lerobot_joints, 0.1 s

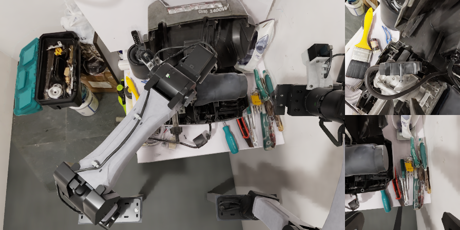R joints -14 77 100 -84 -7 -11, 280 -275 308, 48 1 -88, -1 -100 -2, 92. L joints -40 103 105 -72 -22 -78, 354 23 220, 48 10 -87, 61 -76 25, 21. Camera 79 28 817, 30 -1 -96, -2 -100 1
{"right_j1.pos": -13.8, "right_j2.pos": 76.9, "right_j3.pos": 99.6, "right_j4.pos": -83.9, "right_j5.pos": -6.7, "right_j6.pos": -11.4, "right_grip.pos": 100, "left_j1.pos": -39.8, "left_j2.pos": 103.4, "left_j3.pos": 105.2, "left_j4.pos": -71.9, "left_j5.pos": -21.9, "left_j6.pos": -78.1, "left_grip.pos": 22}

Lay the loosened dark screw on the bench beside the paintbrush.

{"right_j1.pos": -13.8, "right_j2.pos": 76.9, "right_j3.pos": 99.6, "right_j4.pos": -83.9, "right_j5.pos": -6.7, "right_j6.pos": -11.4, "right_grip.pos": 100, "left_j1.pos": -40.1, "left_j2.pos": 104.2, "left_j3.pos": 106.5, "left_j4.pos": -72.5, "left_j5.pos": -24.0, "left_j6.pos": -78.9, "left_grip.pos": 21}
